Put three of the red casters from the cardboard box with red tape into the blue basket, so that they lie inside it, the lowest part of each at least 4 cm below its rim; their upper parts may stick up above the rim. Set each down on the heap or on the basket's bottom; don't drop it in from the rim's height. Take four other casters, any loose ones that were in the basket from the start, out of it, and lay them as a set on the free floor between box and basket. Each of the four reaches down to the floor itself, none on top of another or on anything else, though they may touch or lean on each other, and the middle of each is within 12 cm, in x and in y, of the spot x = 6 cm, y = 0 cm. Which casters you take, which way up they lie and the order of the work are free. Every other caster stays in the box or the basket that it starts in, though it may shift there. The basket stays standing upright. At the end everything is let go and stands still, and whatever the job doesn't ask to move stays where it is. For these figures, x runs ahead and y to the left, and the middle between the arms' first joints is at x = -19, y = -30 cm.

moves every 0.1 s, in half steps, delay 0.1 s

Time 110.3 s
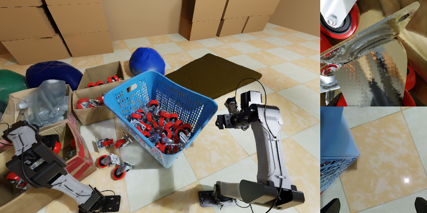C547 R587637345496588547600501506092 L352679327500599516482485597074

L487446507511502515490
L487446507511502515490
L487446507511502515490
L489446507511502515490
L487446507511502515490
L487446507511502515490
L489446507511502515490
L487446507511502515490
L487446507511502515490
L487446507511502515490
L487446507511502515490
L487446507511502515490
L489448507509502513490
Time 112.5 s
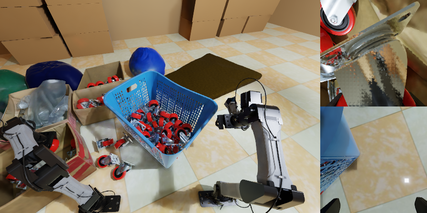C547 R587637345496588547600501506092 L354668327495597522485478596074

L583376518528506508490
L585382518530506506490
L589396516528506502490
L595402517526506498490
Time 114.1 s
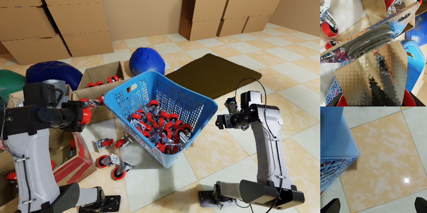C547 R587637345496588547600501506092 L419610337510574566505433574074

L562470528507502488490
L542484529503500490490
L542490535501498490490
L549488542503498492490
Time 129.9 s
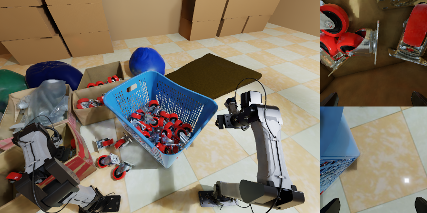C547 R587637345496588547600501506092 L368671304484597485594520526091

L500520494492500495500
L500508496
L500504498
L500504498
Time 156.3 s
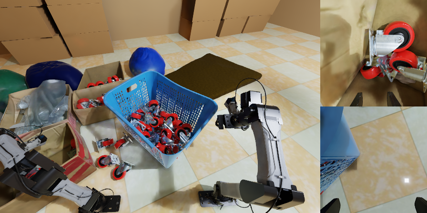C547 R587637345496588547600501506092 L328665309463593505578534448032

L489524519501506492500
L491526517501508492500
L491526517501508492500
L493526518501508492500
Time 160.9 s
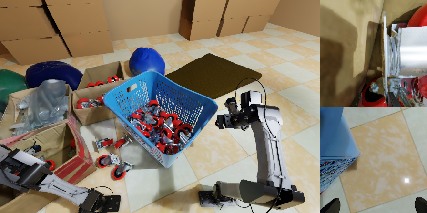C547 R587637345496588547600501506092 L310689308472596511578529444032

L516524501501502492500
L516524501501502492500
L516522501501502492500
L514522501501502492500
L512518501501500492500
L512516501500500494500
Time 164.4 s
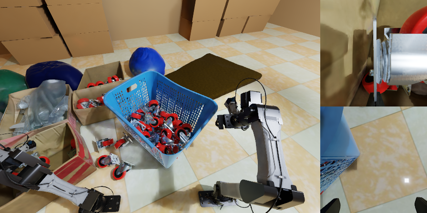C547 R587637345496588547600501506092 L313674307478597510579524444004

L491462511507500509497
L497472508506500504497
L497468510508500507497
L495460510507500509497
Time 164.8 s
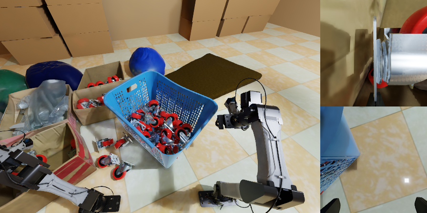C547 R587637345496588547600501506092 L312672307477597511579525444004

L495458510507500509497
L495458510507500509497
L495460510507500509497
L495460510507500509497
L495460510507500509497
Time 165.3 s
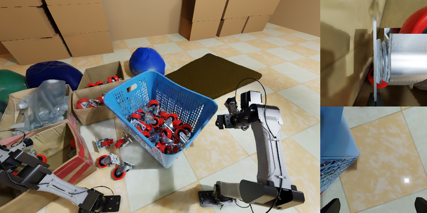C547 R587637345496588547600501506092 L313672307477597511579525444004

L495460510507500509497
L495458510509500509497
L495458510509500509497
L495464510507500509497
L498468506505500508497
L498468506505500508497
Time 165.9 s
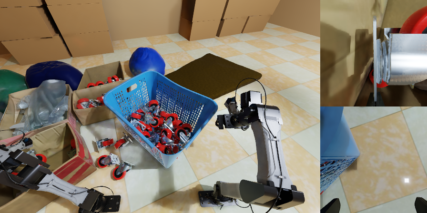C547 R587637345496588547600501506092 L312671308476596512578526444004

L498468506505500508497
L498468506505500508497
L498468506505500508497
L498468506505500508497
L498468506505500508497
L498468506505500508497
L498470504506500506497
L498474502504500506497
L500478500
L502484498
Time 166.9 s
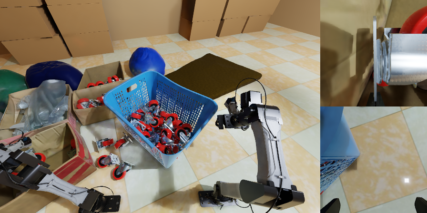C547 R587637345496588547600501506092 L311669309475596514578529444004

L502486498
L528460508506504504497
L551434516510510507497
L581408524515514509497
L604404531518520507497
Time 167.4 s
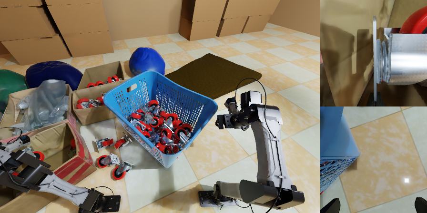C547 R587637345496588547600501506092 L314661309470594517576534444004

L616414538518524505497
L616426538516526501497
L616438536514526499497
L614444536514526499497
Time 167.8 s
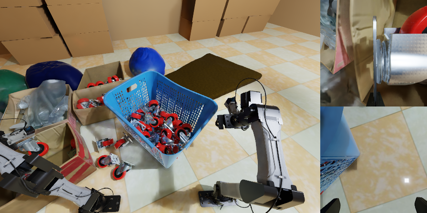C547 R587637345496588547600501506092 L331641314465589530566546441004

L616446534516526499497
L618448534516526499497
L604462531514522497497
L590476532510520495497
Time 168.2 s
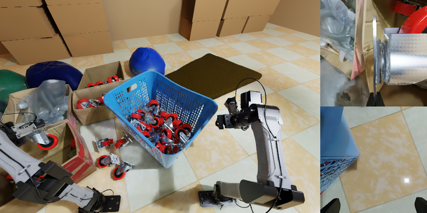C547 R587637345496588547600501506092 L350627319464583544554556437004

L578490530509516493497
L552506524505510488497
L552506524505508488497
L560504524505510488497
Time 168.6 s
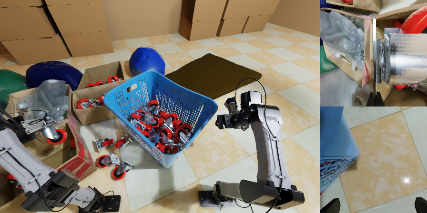C547 R587637345496588547600501506092 L363619322466578552546562436004

L574498529507512488497
L559504520505508488497
L559504522505508488497
L560508526503510486497
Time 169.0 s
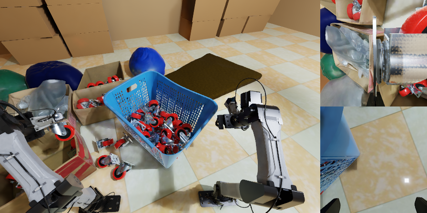C547 R587637345496588547600501506092 L374614325469574559540567437004

L570506529503512486497
L551510522501506486497
L551506520503506488497
L554502524505508488497
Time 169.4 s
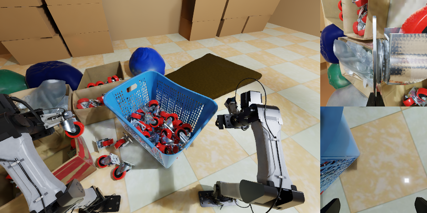C547 R587637345496588547600501506092 L386610328476572565535569437004

L566498529505510488497
L546504523503506490497
L544500523503504490497
L548496527505506492497
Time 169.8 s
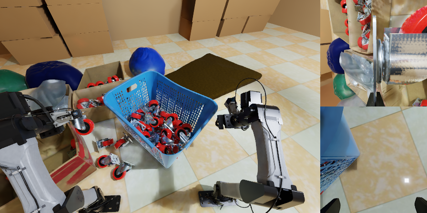C547 R587637345496588547600501506092 L398607330484568571530572438004

L560488532507510490497
L540490527507504492497
L542484527509504493497
L548480529509506493497
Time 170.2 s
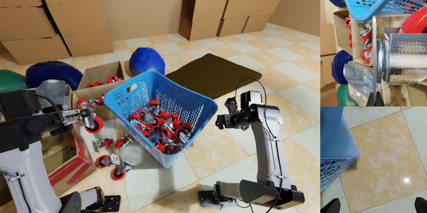C547 R587637345496588547600501506092 L409605332492566575526574438004

L562474532511510493497
L542480529509504493497
L542482533507502492497
L548482537507504492497
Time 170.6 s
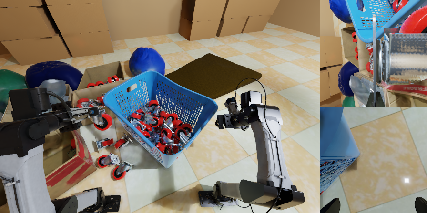C547 R587637345496588547600501506092 L421600334502561579521577440004

L563476544509508493497
L543488545505504492497
L543496551500502494497
L550496556500504496497
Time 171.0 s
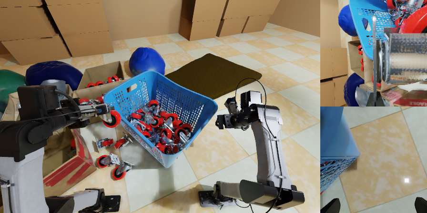C547 R587637345496588547600501506092 L432595336512556582517580443004

L568492561502508494497
L548496555
L548504557498500498497
L554508562498500500497
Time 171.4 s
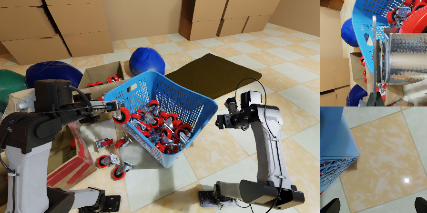C547 R587637345496588547600501506092 L442593340521554582513581443004

L569510569496504502497
L552512562
L550524562492500505497
L554534558489502509497
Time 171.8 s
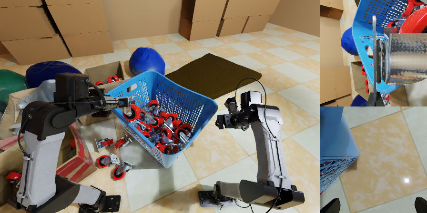C547 R587637345496588547600501506092 L453593346527554579508581442004

L566542561489506511497
L552542556489502511497
L549554552487502515497
L547562547487504519497
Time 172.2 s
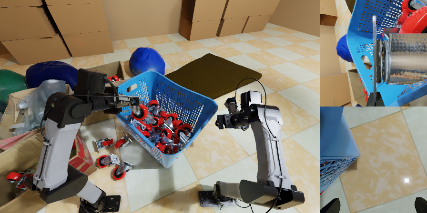C547 R587637345496588547600501506092 L463597351530559575501578438004

L557570548485508521497
L543562543487504519497
L541570543485504521497
L539576539484506523497
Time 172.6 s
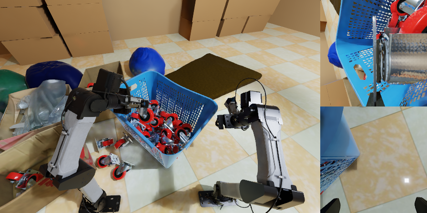C547 R587637345496588547600501506092 L470605354530567568491573432004

L547584539482508527497
L538570535486506523497
L536578535486506523497
L532582532486506525497
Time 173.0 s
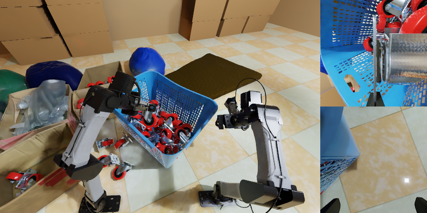C547 R587637345496588547600501506092 L476614357527575560480565427004

L536596533482508529497
L532592532482506525497
L528600534480506527497
L524598532482508529497
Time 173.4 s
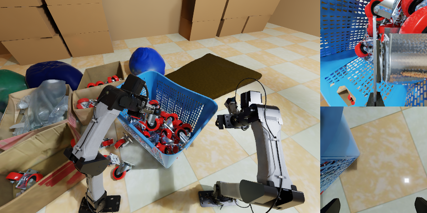C547 R587637345496588547600501506092 L481623359524581553471558424004

L526608530480510531497
L522594528482508527497
L516594531482506527497
L508596533484506529497
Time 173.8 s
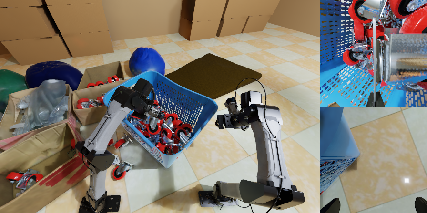C547 R587637345496588547600501506092 L484635361518588544462547421004

L509604539484508531497
L504592532484506527497
L500596526484504525497
L495590520486504521497
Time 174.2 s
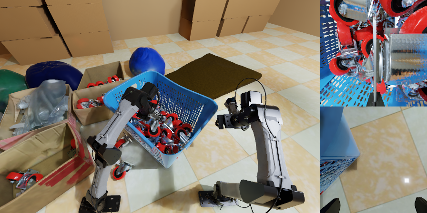C547 R587637345496588547600501506092 L486646365511593536455537419004

L491590517488502521497
L489584511486502521497
L487570509491500517497
L489564509491500515497
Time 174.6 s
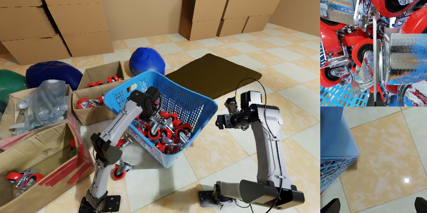C547 R587637345496588547600501506092 L487655366508595532452531418004

L488564505491500515497
L486554503493500516497
L486552503493500516497
L482548503493500516497
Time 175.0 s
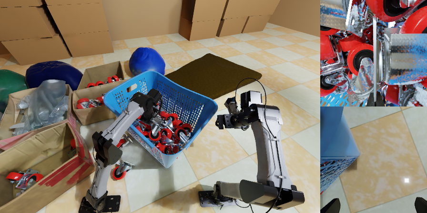C547 R587637345496588547600501506092 L488660366508596529452529417004

L480548505495500518497
L480550505495500518497
L480550505495500518497
L480550505493500518497
